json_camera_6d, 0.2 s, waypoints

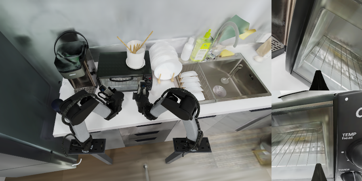R 23 -29 952, -11 -76 64, 99 0 16, 0. L -175 -14 955, -35 -66 67, 80 -58 -15, 0. Camera 899, -1 -54 -84
{"right": {"position": [0.023, -0.029, 0.952], "rotation": [0.119, -0.650, -0.751, 0.987, -0.003, 0.159], "gripper": 0.000}, "left": {"position": [-0.175, -0.014, 0.955], "rotation": [-0.484, -0.479, -0.732, 0.800, -0.581, -0.149], "gripper": 0.000}}

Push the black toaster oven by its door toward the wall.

{"right": {"position": [0.026, -0.060, 0.956], "rotation": [0.169, -0.614, -0.771, 0.983, 0.045, 0.180], "gripper": 0.000}, "left": {"position": [-0.171, -0.041, 0.961], "rotation": [-0.530, -0.448, -0.720, 0.792, -0.565, -0.232], "gripper": 0.000}}
